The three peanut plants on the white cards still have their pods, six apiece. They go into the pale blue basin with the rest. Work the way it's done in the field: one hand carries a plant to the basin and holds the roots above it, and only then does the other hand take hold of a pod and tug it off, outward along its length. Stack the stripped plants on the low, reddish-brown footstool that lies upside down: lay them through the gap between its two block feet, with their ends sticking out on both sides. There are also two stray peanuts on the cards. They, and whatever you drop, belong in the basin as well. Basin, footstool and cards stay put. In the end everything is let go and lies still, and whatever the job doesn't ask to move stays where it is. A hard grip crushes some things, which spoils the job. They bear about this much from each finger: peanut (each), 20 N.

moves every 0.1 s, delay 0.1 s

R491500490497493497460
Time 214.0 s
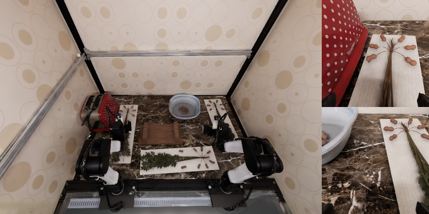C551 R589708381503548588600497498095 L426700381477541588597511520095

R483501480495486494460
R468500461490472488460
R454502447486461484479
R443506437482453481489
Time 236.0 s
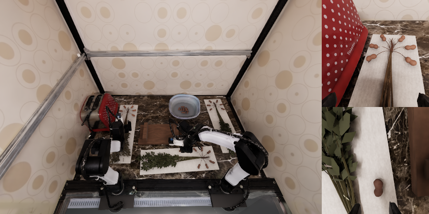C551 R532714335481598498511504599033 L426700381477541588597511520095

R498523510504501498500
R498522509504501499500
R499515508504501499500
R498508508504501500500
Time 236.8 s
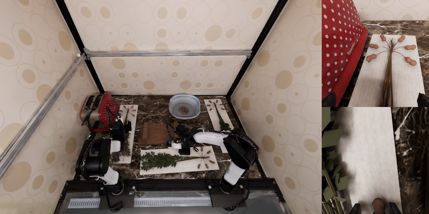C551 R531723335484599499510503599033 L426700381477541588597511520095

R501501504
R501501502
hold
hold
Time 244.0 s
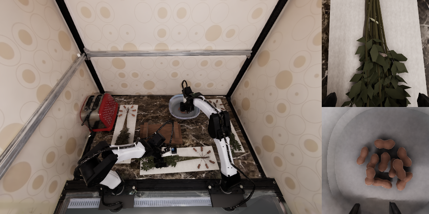C551 R544707415489593535599510505033 L507715322554584501502500400095

R569451475506502496500 L496522501
R582467476505502494500 L496515500
R583470480507501494500 L497509500
R574467484510499495500 L497505500
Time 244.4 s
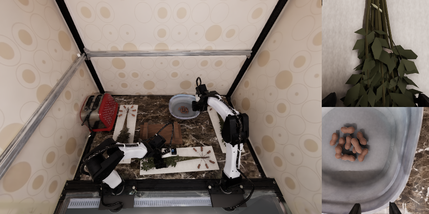C551 R566697405494594535600506500033 L507720323552585502503500400095

R567463487512498495500 L496505499
R547464492512496496500 L495506498
R531468497511496497500 L494506498
R513475501509495498500 L495506498
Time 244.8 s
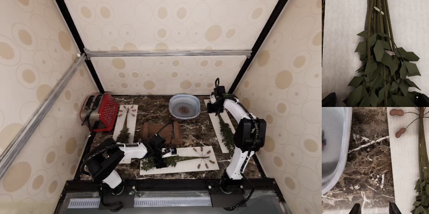C551 R590692400501592539600501496033 L507721323553585503503501400095

R501480502507495500500 L497503499
R497481502506496500500 L499501500
R496480502506497501500
R496480502506497501500
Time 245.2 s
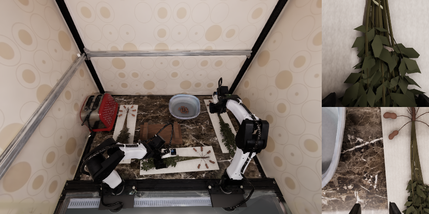C551 R592692400502592540600499498033 L506722323552585503504500400095

R497480502506498501500
R497481502506498501500
R498486502504499501500
R499494502
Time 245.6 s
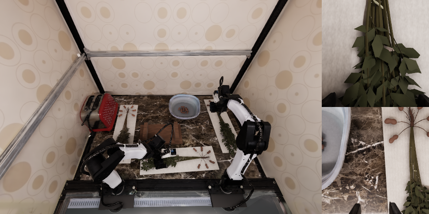C551 R591687400500590544600500500033 L506722323552585503505500400095

hold
R500502501
R500502501
R500502501
hold
R501502501
R501502501
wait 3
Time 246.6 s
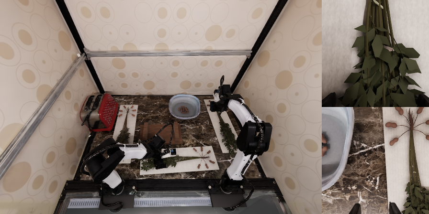C551 R591686400500589545600500500033 L506722323552585503505500400095

R500503500
R500503499
hold
hold
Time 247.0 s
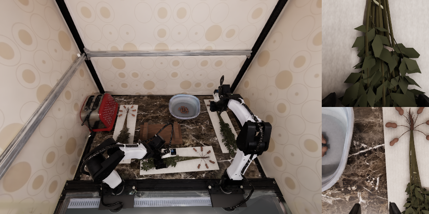C551 R591686400500589545600500500033 L506722323552585503505500400095

hold
L499501500500500500460
L499502501500500500460
L500502501500500500460
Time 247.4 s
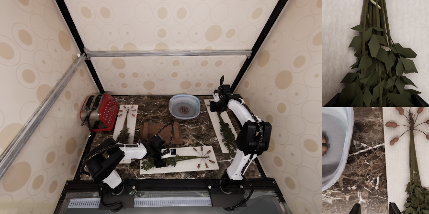C551 R591687400500589545600500500033 L506722322552585502504500400079

L500503501500500500460
L500491501500500500460
L501478501
L500451501
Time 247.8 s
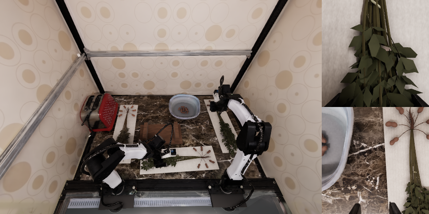C551 R591687400500590545600500500033 L506722322552586502504500400078

L502426502
L503419516504500498490
L499427525505499498490
L485454545505497502490
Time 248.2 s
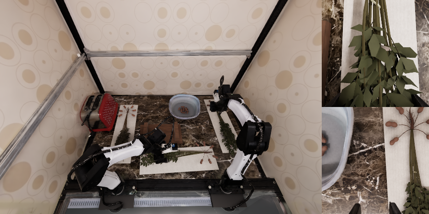C551 R591687400500590545600500500033 L507703325553585504506502400077

L476471560505497504490
L476478573508498504490
L480477578510500503490
L484475578512501501490
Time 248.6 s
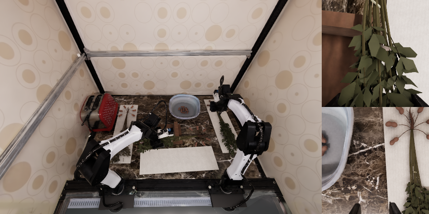C551 R591687400500590545600500500033 L499695346547587512515505401077

L485474581513501501490
L484479582514500501490
L483483583514500502490
L482488583514500502490
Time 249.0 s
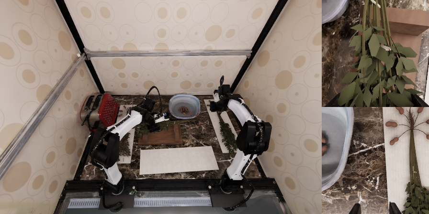C551 R591687400500590545600500500033 L493691372544587522519515403077

L481490585515499502490
R490500503501502501500 L481491586515499502490
R480501506501503503500 L481491586515498502490
R457501514501507506500 L485495575514499502490
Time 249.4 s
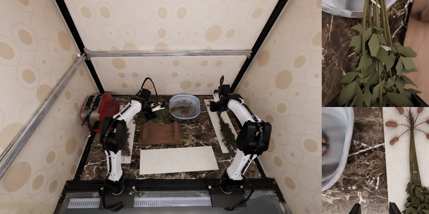C551 R590687400499590545600501500033 L486693398539586532523525406077

R438502521502510509500 L488500562512499502490
R426502525502514511500 L493505541509501501490
R425504523501517512500 L497505531509501500490
R428503524501520512500 L500498521508502499490
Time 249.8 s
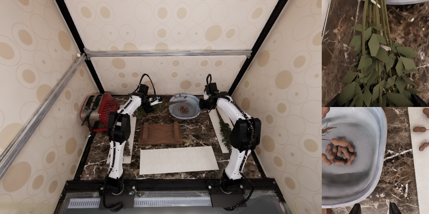C551 R570687406494588546600509495033 L481699414536585538525530408077

R431503523500521512500 L501489518509502499490
R437504520500520511500 L502485515508502498490
R442505517499519511500 L502484514508501498490
R460506510498516508500 L501485513507501498490
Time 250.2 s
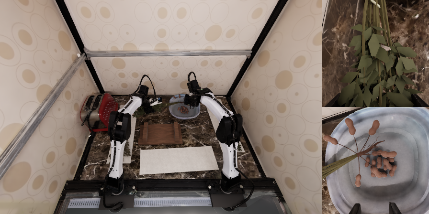C551 R545687415490586549596521482033 L481701415536585538524531408077

R474506507498513505500 L501485513507501498490
R491506501497510502500 L501486512506501499490
R500505500498507500500 L501487509505501499490
R502505498499505499500 L502492506503501499490
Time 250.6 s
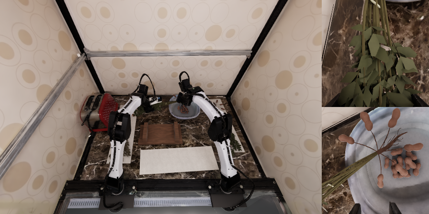C551 R535687418489586550592528472033 L481698418536583542524535409077

R502505498499503498500 L502498501
R501505499
R501505499
R500504499
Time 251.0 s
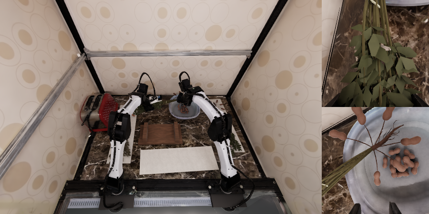C551 R536687417490586549591527470033 L481697419536582544524537410077

R499504499
R499504500
R499503500
hold
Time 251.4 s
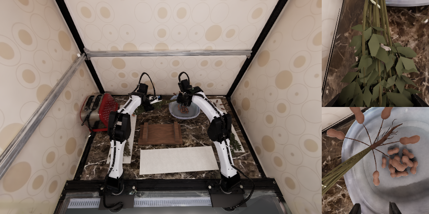C551 R536688417492587549591526469033 L481697419537582544524537410077

hold
R500498500
R500498500
R500498500
hold
R500498500
R500498500
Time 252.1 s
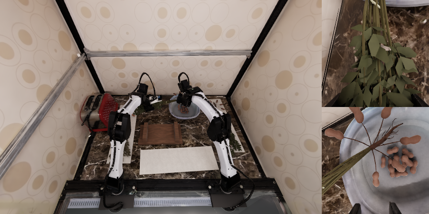C551 R536689417492587549591526469033 L481697419537582543524536410077

R500498500
R500498500
R500498500
R500498500
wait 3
R499510503498497503500
R497521506497494505500
R495538511495491507500
R493553516493489507500
R495553518494491505500
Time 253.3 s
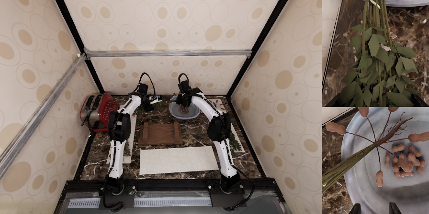C551 R534693418486587547592529473033 L481697419537582543524536410077

R494548516495494503500
R493524511499496503500
R495503511502497503500
R496494509503497503500
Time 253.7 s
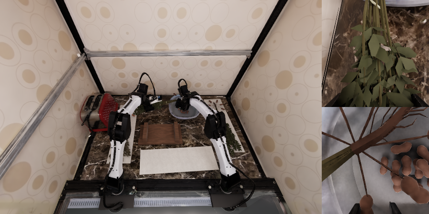C551 R534708421483590539592528474033 L481697419537582543524536410077

R497495507503498502500
R499498505
R499500504
R500501503
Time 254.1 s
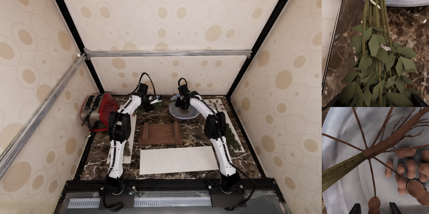C551 R533707422482589542592531475033 L481697419537582543524536410077

R500501502
hold
hold
hold
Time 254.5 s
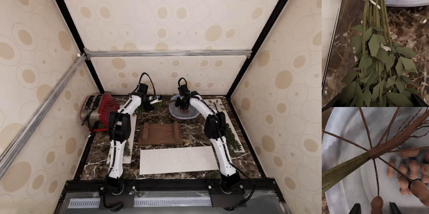C551 R532706422480589542592531477033 L481697419537582543524536410077

R500502501
R500503500
R500503500
R501503499
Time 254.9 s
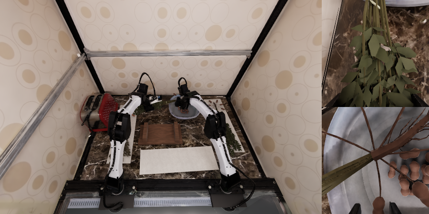C551 R532706423480589542592532477033 L481697419537582543524536410077

R501502499
hold
hold
R501502500499500500495
R502503501499500500495
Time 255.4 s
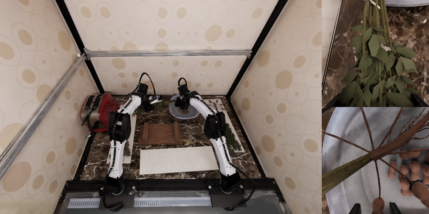C551 R532707423480589542592531477033 L481697419537582543524536410077

R503504501499500500494
R503504501499500500494
R503503501500500500494
R502502501500500500494
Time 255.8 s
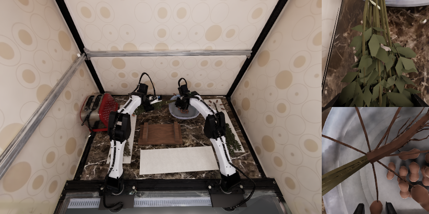C551 R532707423480589541592531477024 L481697419537582543524536410077

R501502500500500500494
R501503499499500500494
R501503499499500500494
R501503499499500500494
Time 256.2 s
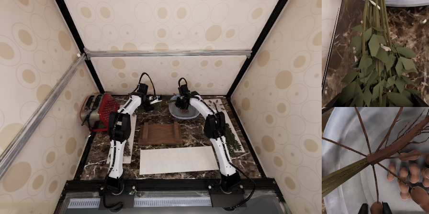C551 R532707423480589542592532477016 L481697419537582543524536410077

R501503499499500500495
R501503499
R498504492
R496506485
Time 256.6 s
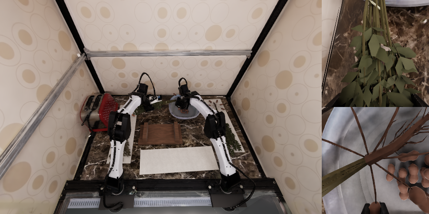C551 R533708424480589542592532477011 L481697419537582543524536410077

R494506479
R495494477 L500495503
R495485482 L498492506503498498490
R495480490504502500500 L498493504503498499490
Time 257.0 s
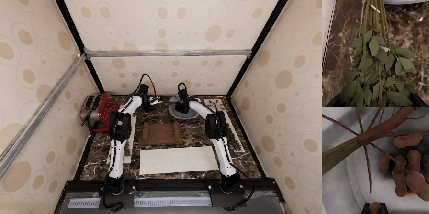C551 R533716417480591537593530477011 L482699418537583541522535409077

R502480500505497496500 L498494502
R511484504504493492500 L499496499
R516488505503490489500 L499497498
R518493504502489487500 L499497497
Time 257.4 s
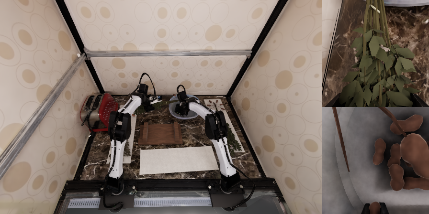C551 R533718415483592535595525480011 L481698420537582543524537410077

R515496503501493489500 L499497497
R512500500500496492500 L499498497
R508500499499498495500 L499497498
R505498499500499497500 L499497498
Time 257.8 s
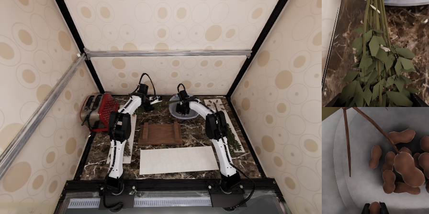C551 R536717416487592536598519488011 L481698419537582543524537410077

R505497500 L499497499
R504497500
R504497500
R503497501 L500502500
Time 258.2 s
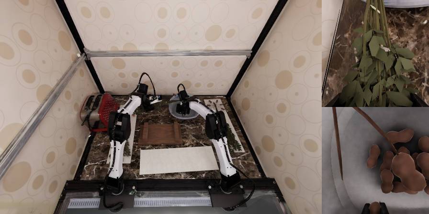C551 R536717416488593535598517489011 L481697419537582544524537410077

R501496501 L500502500
R500496502 L500502500
R499496501 L500502500
R499497501 L500502500
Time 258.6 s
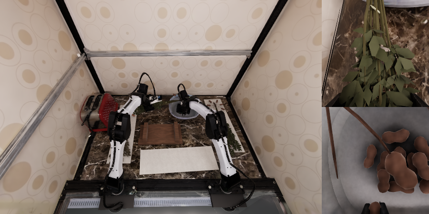C551 R537717416489593535598516489011 L481697419537582544524537410077

hold
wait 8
R500488496503494498523
R502477492506487497523
R506458486511476494513
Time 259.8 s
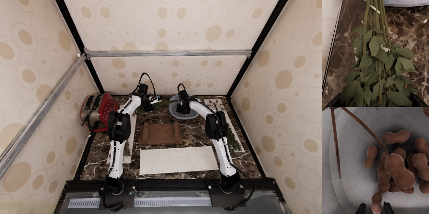C551 R537717415489593535598515491027 L481697419537582544524537410077

R509438486517467492500
R517436505521462493500
R525447522522460493500
R524476530517467494500
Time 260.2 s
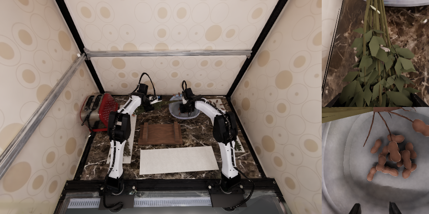C551 R542702412484589543598507521033 L481697419537582544524537410077

R517500525511474494500
R497516522506481497500
R481528524504486499500 L500502500
R477533522501491500500
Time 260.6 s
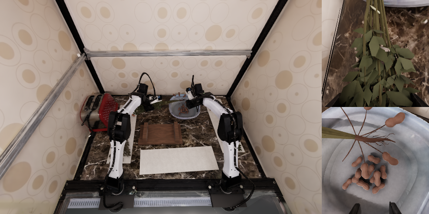C551 R551699421481585550592498540033 L481697419537582544524537410077

R480533517500494501500
R483520510500496502500 L500502500
R486508506501496502500
R488502504502497503500
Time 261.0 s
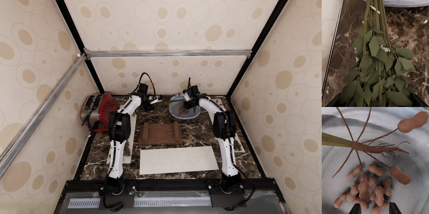C551 R548707425480586548590497543033 L481697419537582544524537410077

R488502503502497502500
R489505500501497502500
R489506500500497502500
R490506499500497502500
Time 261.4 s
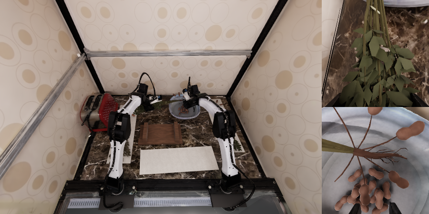C551 R547706427479584549590496544033 L481697419537582544524537410077

R493507499
R497507499
R500507499
R502505498
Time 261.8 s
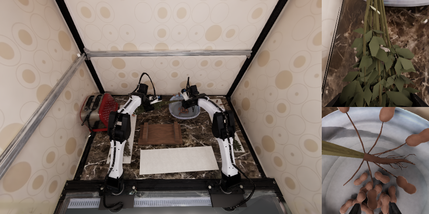C551 R545707427477584550589498546033 L481697419537582544524537410077

R502504498
R502503498
R502501499
hold
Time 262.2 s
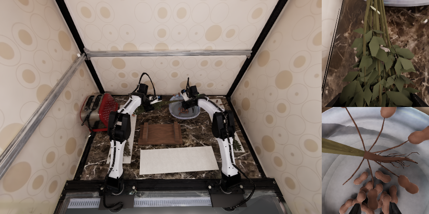C551 R545708426477584549589498546033 L481697419537582544524537410077

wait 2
R500496498501501498500 L500500500500501498490
R499492497502502495500 L501500500501502496490
R500492498502502495500 L501500500501502494490
R499489499502502497500 L501500500501503493490
R500489500502502498500 L501501498501503492490
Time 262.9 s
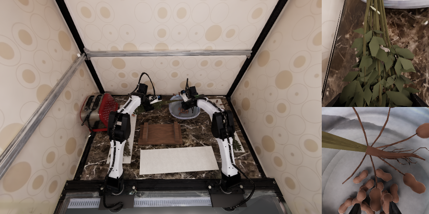C551 R544709426479585549589496546033 L481697420539581544524537410077

R502488500 L501500497501504492490
R502489500 L502499497501503494490
R501489500 L503496497502503495490
R500488500 L504494498502502496490
